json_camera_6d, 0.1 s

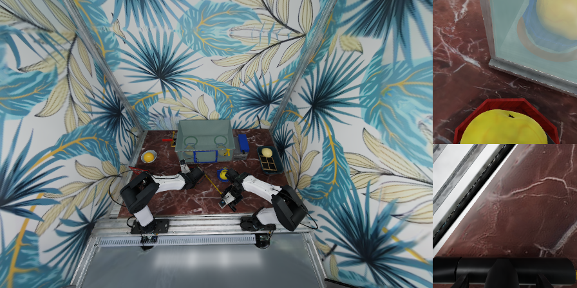R 78 353 847, -31 74 60, -64 -63 45, 55. L -211 191 942, -35 -19 92, 91 -32 27, 55. Camera 923, 3 -60 -80
{"right": {"position": [0.078, 0.353, 0.847], "rotation": [-0.707, 0.241, -0.666, -0.637, -0.625, 0.451], "gripper": 0.055}, "left": {"position": [-0.211, 0.191, 0.942], "rotation": [-0.246, -0.927, -0.284, 0.906, -0.324, 0.274], "gripper": 0.055}}

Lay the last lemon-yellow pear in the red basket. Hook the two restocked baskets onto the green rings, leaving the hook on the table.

{"right": {"position": [0.078, 0.353, 0.847], "rotation": [-0.707, 0.240, -0.666, -0.637, -0.625, 0.451], "gripper": 0.016}, "left": {"position": [-0.209, 0.196, 0.945], "rotation": [-0.249, -0.933, -0.259, 0.909, -0.318, 0.270], "gripper": 0.083}}
